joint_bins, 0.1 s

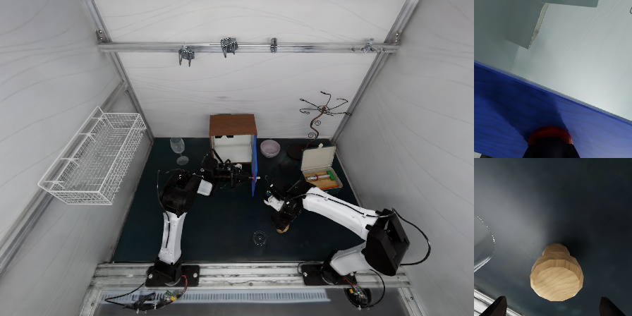R joints 42 85 61 -65 -1 -1, 185 -137 94, 2 2 -100, 68 -74 0, 74. L joints -21 126 62 64 73 -113, 375 -4 135, -6 -100 1, 40 -2 92, 24. Camera -130 65 883, 64 -1 -77, -1 -100 1

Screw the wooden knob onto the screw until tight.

128 128 128 128 128 128 202 128 129 128 129 128 127 0
